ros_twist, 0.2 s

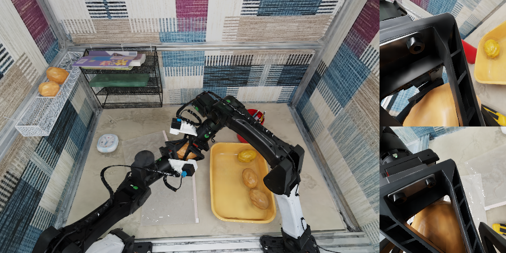R 270 75 250, -30 66 -69, 93 3 -38, 94. L 282 65 252, 63 -78 -8, -42 -25 -87, 70. Camera -133 73 885, 64 -3 -77, -4 -100 0

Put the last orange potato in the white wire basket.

right_twist: {linear: {x: -0.001, y: 0.002, z: -0.001}, angular: {x: 0.02, y: 0.00, z: 0.00}}
right_gripper: {position: 0.094}
left_twist: {linear: {x: -0.014, y: 0.155, z: -0.036}, angular: {x: 0.01, y: 0.01, z: 0.02}}
left_gripper: {position: 0.030}
